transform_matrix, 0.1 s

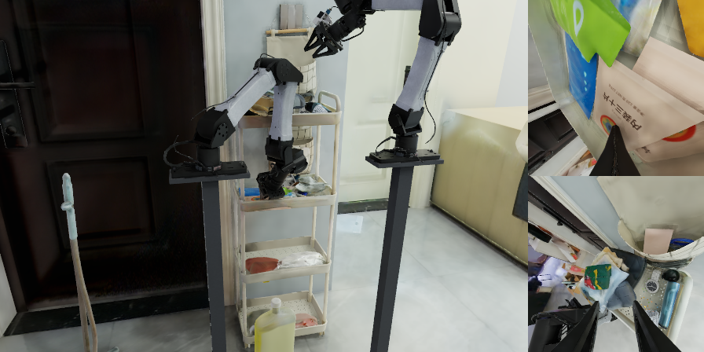R 309 -91 527, 49 64 -59, 40 -77 -50, 46. L 258 87 30, 58 23 -78, -74 -25 -63, 0. Camera -979 349 574, 92 -20 -34, -21 -98 0
right matrix: 0.775 0.400 0.489 0.309 -0.007 -0.768 0.640 -0.091 0.632 -0.500 -0.592 0.527; gripper: 0.046
left matrix: 0.339 -0.738 0.584 0.258 -0.941 -0.251 0.229 0.087 -0.023 -0.627 -0.779 0.030; gripper: 0.000

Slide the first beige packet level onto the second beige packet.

right matrix: 0.774 0.401 0.490 0.309 -0.008 -0.767 0.641 -0.091 0.633 -0.500 -0.591 0.527
left matrix: 0.321 -0.747 0.582 0.259 -0.947 -0.244 0.209 0.084 -0.014 -0.618 -0.786 0.025
